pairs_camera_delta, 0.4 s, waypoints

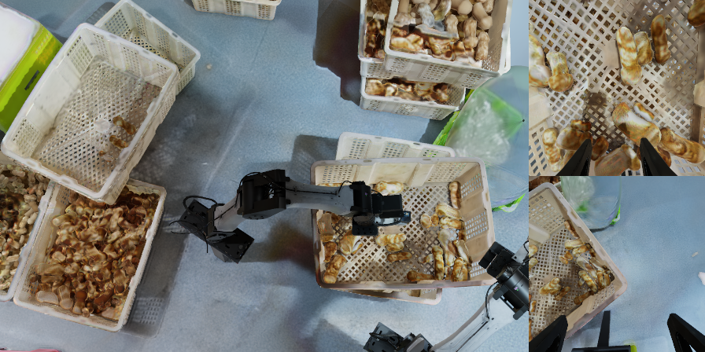R 575 206 1534, 27 -10 96, 81 56 -17, 94. L 281 128 1795, 22 28 94, -6 96 -27, 46. Camera 2209, 0 -29 -96

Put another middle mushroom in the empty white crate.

R: position x=+0 y=+0 z=+0 grip=+1 | L: position x=+45 y=+43 z=+58 rotation rx=-1.1 ry=+5.4 rz=+3.0 grip=+1
